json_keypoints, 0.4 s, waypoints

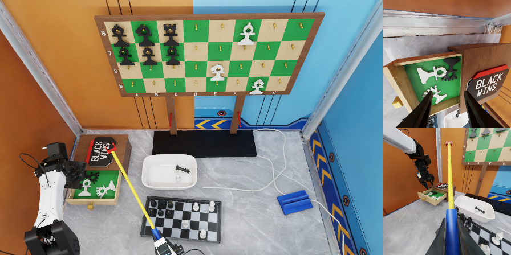R 198 105 222, 85 53 -2, 53 -85 4, 18. L 438 444 143, 31 3 -95, 95 -6 31, 57. Camera 4 -18 1129, 57 1 -82, 1 -100 -1
{"right": {"points": [96.6, 41.6, 224.3, 188.4, 121.2, 221.5, 208.5, 89.0, 222.8]}, "left": {"points": [400.1, 441.0, 257.1, 474.0, 442.1, 155.1, 401.2, 446.7, 131.3]}}

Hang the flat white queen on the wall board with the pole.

{"right": {"points": [96.6, 41.6, 224.3, 193.2, 113.6, 221.8, 203.7, 96.6, 222.6]}, "left": {"points": [395.1, 439.4, 267.5, 462.4, 468.9, 165.1, 407.8, 419.1, 143.8]}}
